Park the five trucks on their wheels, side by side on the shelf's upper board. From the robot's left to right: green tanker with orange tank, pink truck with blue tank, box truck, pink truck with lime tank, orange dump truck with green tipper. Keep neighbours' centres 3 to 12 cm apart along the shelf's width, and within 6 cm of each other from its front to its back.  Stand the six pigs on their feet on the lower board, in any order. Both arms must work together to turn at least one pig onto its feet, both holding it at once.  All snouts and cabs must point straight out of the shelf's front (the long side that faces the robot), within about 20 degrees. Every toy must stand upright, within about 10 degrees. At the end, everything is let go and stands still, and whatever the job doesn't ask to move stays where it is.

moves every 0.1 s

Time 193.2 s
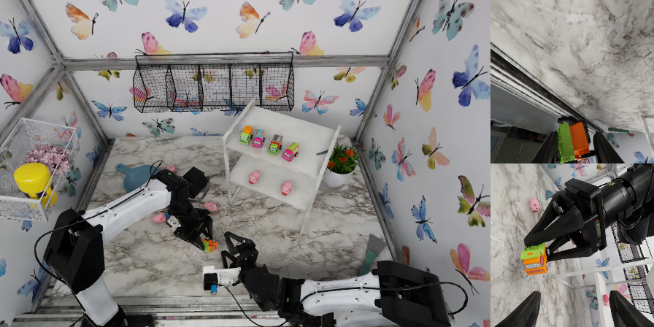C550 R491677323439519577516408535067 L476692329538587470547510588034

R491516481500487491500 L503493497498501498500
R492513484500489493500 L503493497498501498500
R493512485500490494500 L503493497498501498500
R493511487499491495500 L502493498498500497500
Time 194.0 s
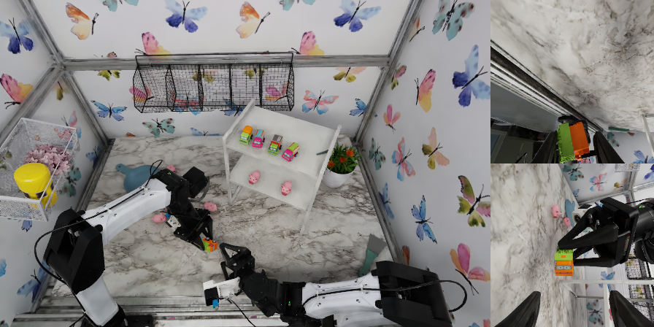C550 R490682318433525570502406535067 L476691328538587469547510588034

R496506492499494498500 L502495498
R495504493499495499500 L502496498
R495502494499496500500 L502496498
R496502494499496500500 L501496499
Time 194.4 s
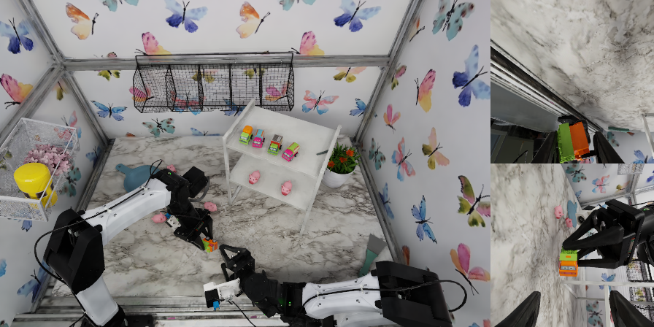C550 R490683318432526569500406535067 L476691329538587469547510588034

R496502494499497500500 L501496498
R496502494498497500500 L502496498
R496502495498497500500 L502496498
R496502495498497500500 L502496498
R496501495498497501500 L501496498
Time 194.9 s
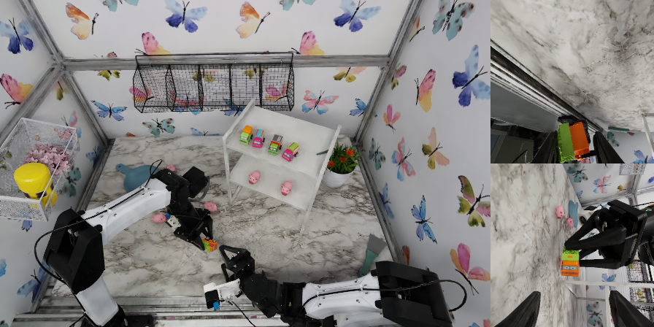C550 R490684317432527568499406535067 L476691329538587469547510588034

R496500495499497501500 L501496498
R496500496499497501500 L501496498
R496500496499497501500 L502496498
R495500495498497501500 L502496498
R496500495498497501500 L502496499
R496500496498497501500 L501496499
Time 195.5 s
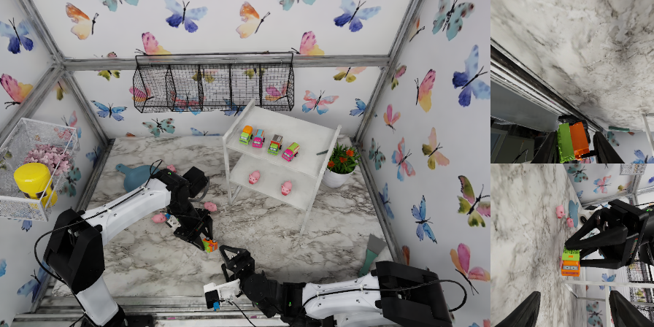C550 R490684317432527568498406535067 L476691328539587469547511588034

R495500496498497501500 L501496499
R495500495498497501500 L501497499
R495500496498497501500 L502497499
R495500496498497501500 L502497499
R495500496499497501500 L502497499
R495500496499497501500 L501497499
R495500496499497501500 L501497499
R495500496498497502500 L501497499
R495500496498497502500 L501497500
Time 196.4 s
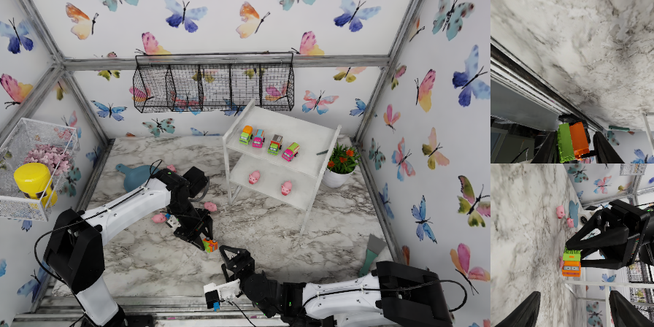C550 R490684317432527568498406535067 L476691328539587468547511588034

R492503503500498506500 L501499500
R489505510502498510500 L501500500
R484507515503498510500
R482500516503498511500
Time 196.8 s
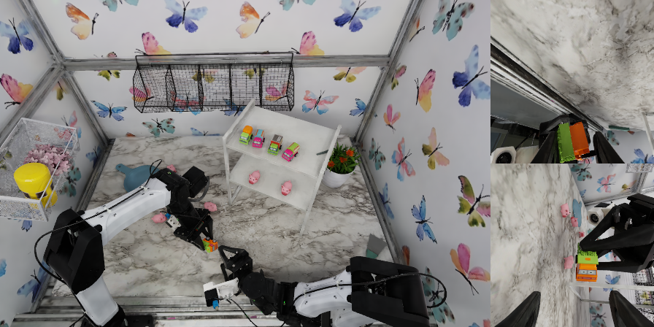C550 R488690319432527568498406535067 L476691328539587469547511588034

R479488512503497513500
R479483509503497512500
R480484508502497510500
R482485507502497508500
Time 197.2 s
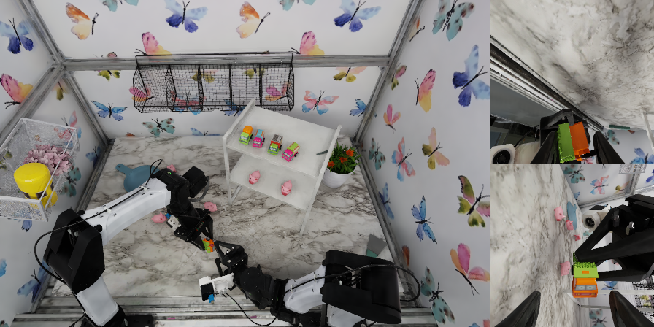C550 R484690323430521569504406533067 L476691328539586468547511587034

R484490507501497506500
R486494506501498505500
R486495506500498504500
R487495505500498504500
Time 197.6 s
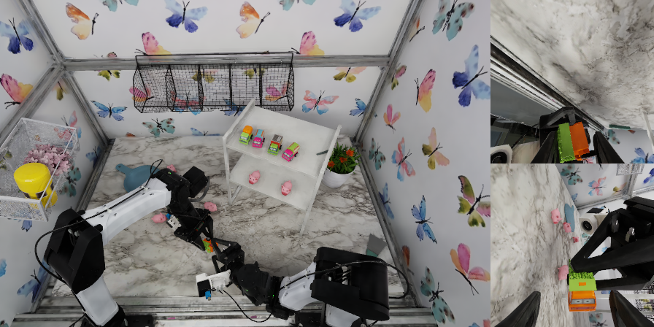C550 R482690325430520568505406533067 L476691328539586468547511587034

R489494504500498504500
R491495502500498503500
R492496501500498503500
R493495501500498503500
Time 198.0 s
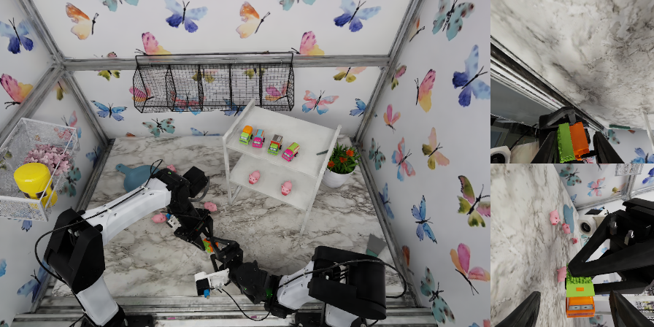C550 R481690326429519568506406533067 L476691328539586468547511587034

R493495501500498503500
R493495501500498503500
R493495501500498503500
R493495501500499503500
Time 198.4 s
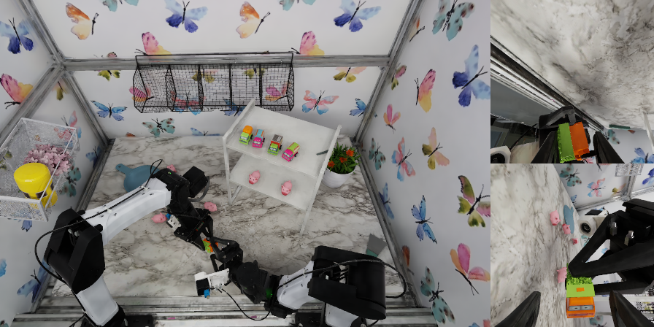C550 R481689326429519568506406533067 L476691328540586468547511587034

R493495501
R494495501
R494496501
R494496501
R493496500
R494496500
R494496500
R494496501
R494496501
R494496501
R493496500
R493496500
R495497501
R496497500
R496497500
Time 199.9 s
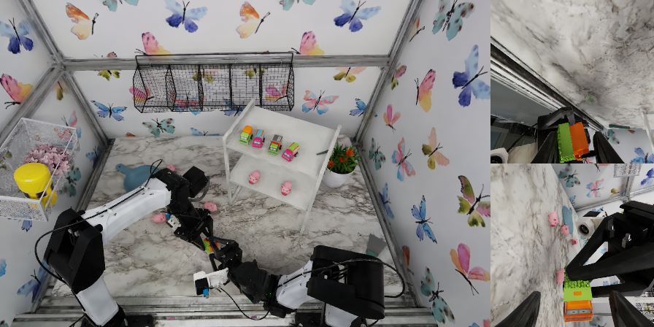C550 R480689326429518568507406533067 L476691328540586468547511587034

R496498500
R496498500
R496498500500499501460
R496498500500499501460
R496498500500499501471
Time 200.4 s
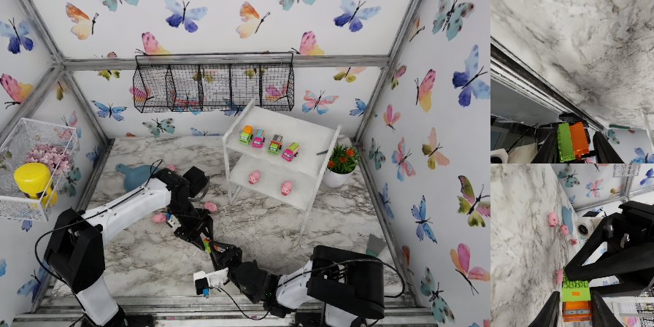C550 R480689326429518568507406532028 L476691328539586468547511587034

R496498500500499501492
R497499500500499501495
R497499500500499501495
R497499500500499501495
R497499500500499501505
R496499500
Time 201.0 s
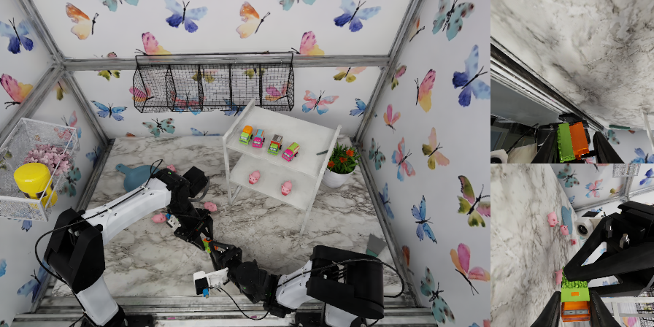C550 R480689326429518568507406532026 L476691328539586468547511587034

R497499500
R497499499
R498499499
R498499499
R498499499
R498499499
R498499499
R498499499
R498499499
R498499499
R498498499
R498499499
R498499499
R498498499
R498498499
R498499499
R498499499
R498498499
R498498499
R498499500
R498499500
R498498499
R498499499
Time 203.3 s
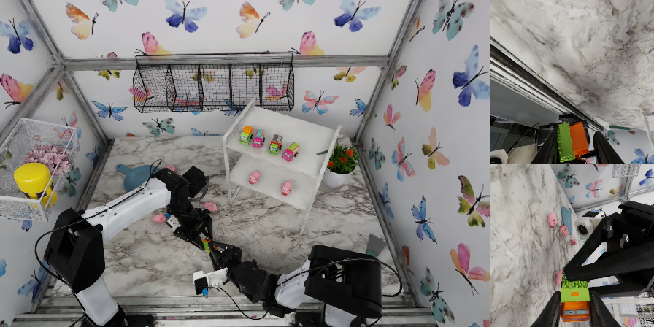C550 R480689326429518568508406532026 L476691328539586468547511587034

R498498499500499501507 L500500500501500500520
R499498500 L500500500501500500520
L499500500500500501512
R502500501 L497501499
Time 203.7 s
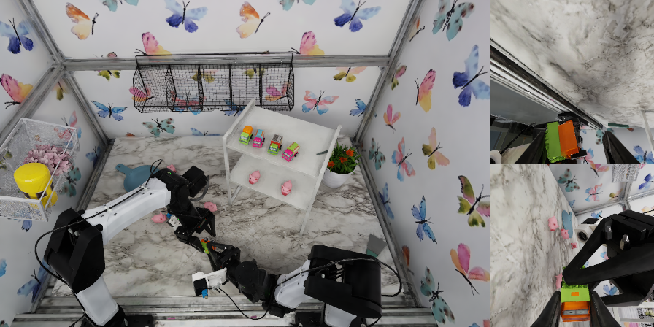C550 R478688326427517566507406533026 L477691329541586469547510588053

R503500502 L497501499
R503500502 L497501499
R503500502 L497501499
R503500502 L496501499
R511495494499503501500 L489491505500499503500
R519489486499505502500 L482480510500498503500
R528479485498509506500 L471483517501495503500
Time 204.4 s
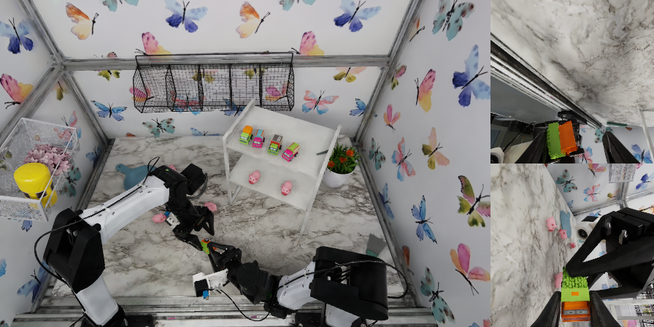C550 R480686324427515567510406532026 L475688330541585468546511588053

R532473487497512508500 L461491522503492504500
R529476491496513508500 L459501523504491505500
R530480498495516507500 L458507520505491506500
R532485502494518505500 L458511517505491507500
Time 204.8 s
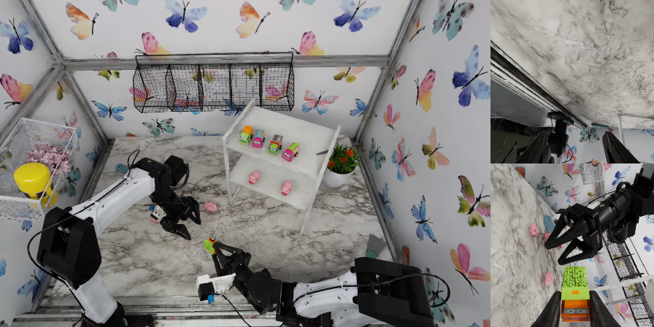C550 R485674319429507570524409533026 L466688337544586473535511593053

R532484503494518505500 L456513518505490507500
R531479504494519507500 L456514522507489507500
R529476504494519509500 L456514523507489507500
R529476504494519509500 L457514523507490507500
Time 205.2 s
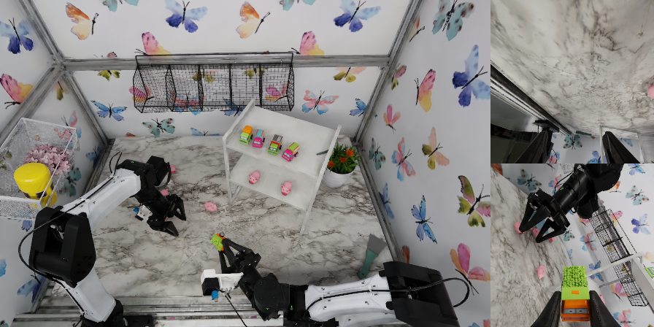C550 R491664318439504579538414534026 L452693343543588481519511598053

R530477505495519509500 L457514524508490507500
R531477506495519509500 L457515524507489508500
R531477506495519509500 L456517523506489508500
R531477506495519509500 L456518523505489508500
